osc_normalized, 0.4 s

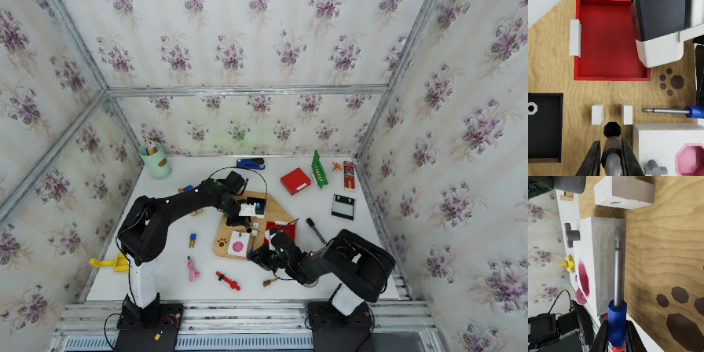R 184 -17 43, 26 80 -54, -9 -54 -84, 14. L 305 0 81, -8 -48 -87, -99 13 2, 19. Camera -127 -60 887, 64 -1 -77, -1 -100 0

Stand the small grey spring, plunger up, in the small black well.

[0.000, 0.000, 0.000, 0.000, 0.000, 0.000, 1.00, 0.011, 0.012, -0.052, 0.002, -0.002, 0.006, 1.00]
